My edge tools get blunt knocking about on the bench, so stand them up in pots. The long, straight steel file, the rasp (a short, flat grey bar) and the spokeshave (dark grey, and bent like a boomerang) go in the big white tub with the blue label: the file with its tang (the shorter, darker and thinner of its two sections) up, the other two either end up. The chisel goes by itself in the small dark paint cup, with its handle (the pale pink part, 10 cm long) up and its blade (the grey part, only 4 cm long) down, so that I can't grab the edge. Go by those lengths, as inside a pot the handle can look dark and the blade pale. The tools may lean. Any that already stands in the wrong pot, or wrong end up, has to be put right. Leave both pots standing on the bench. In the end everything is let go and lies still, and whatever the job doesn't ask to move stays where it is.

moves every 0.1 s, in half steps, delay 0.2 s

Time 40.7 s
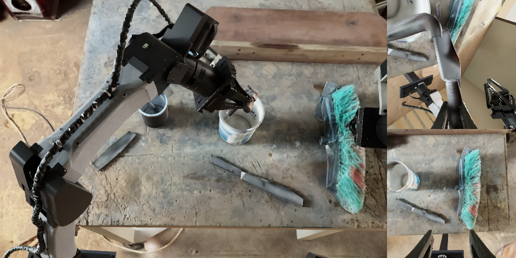C567 R582642314501591541600500495046 L526648330580559489559425530015

hold
hold
L498504498
L498504498
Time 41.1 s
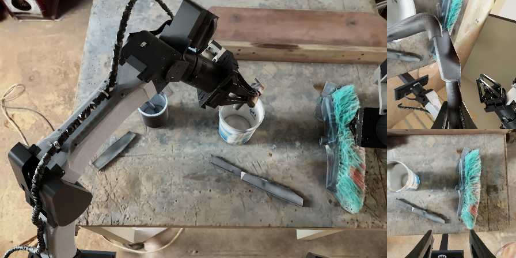C567 R582642314501591541600500495046 L528645331583555490556422527015

L498506498
L497506496
L498506498
hold
L498494498
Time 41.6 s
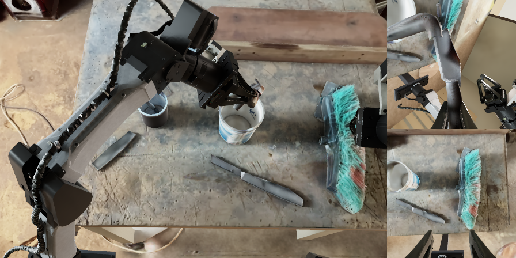C567 R582642314501591541600500495046 L528646331583555489556422528015

L498494498
L494502501502506500490
L492512502502510498490
L490536502502516498490
L489562504502518498490
L493590504500516498490
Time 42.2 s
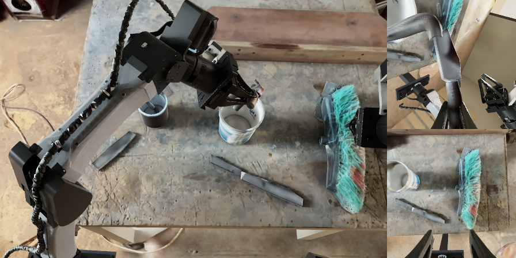C567 R582642314501591541600500495046 L528646330583555488556421526015

L498598502500512498490
L502590502503508495490
L507576503507506493490
L507564505510506490490
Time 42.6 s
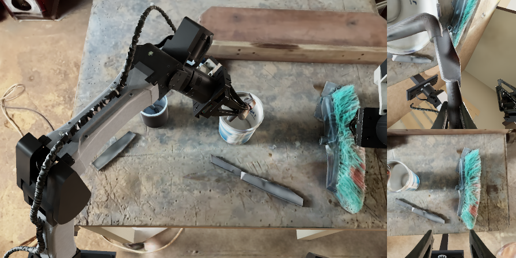C567 R582642314501591541600500495046 L525662330580557482560424527015

L507556505512504489490
L507544507512504489490
L507536505510504490490
L507522505508504490490
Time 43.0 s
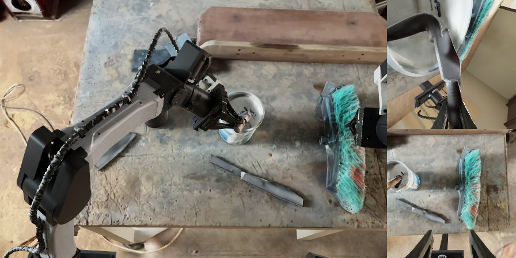C567 R582642314501591541600500495046 L525677330580557481560425527015

L505518505507504493490
L504514501505504495490
L504512501503504495490
L502510500
